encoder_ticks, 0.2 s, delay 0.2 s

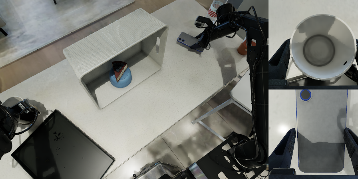R joints -30 151 -124 38 31 -50, 514 -533 47, 48 27 -83, 45 -89 -3, 71. L joints -3 132 -90 -7 8 -6, 587 331 133, 74 10 -67, 12 -99 -2, 89. Camera 193 34 724, 34 -21 -92, -52 -85 0
1710,3761,635,2479,2404,1479,71,2014,3547,1028,1973,2133,1978,89

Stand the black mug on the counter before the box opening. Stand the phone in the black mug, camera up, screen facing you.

1701,3699,707,2467,2462,1428,58,1982,3456,1202,1865,2102,2010,75
